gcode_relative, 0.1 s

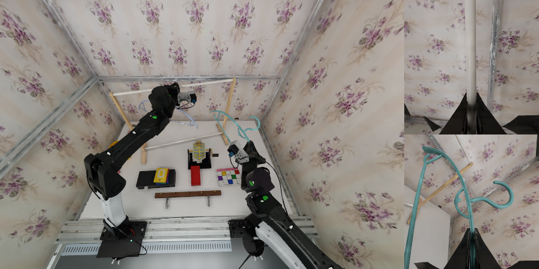R 277 -279 330, 96 -23 15, -25 -54 81, 7. L 547 56 451, 98 -14 12, 12 3 -99, 11. Camera -56 -60 791, 64 -2 -77, -2 -100 1

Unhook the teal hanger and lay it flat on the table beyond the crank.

T1 G91 G1 X0.0 Y0.0 Z0.0 A0.0 B0.0 C0.0 S0.0
T2 G91 G1 X-0.6 Y0.3 Z1.9 A-0.3 B-0.4 C-0.4 S0.0
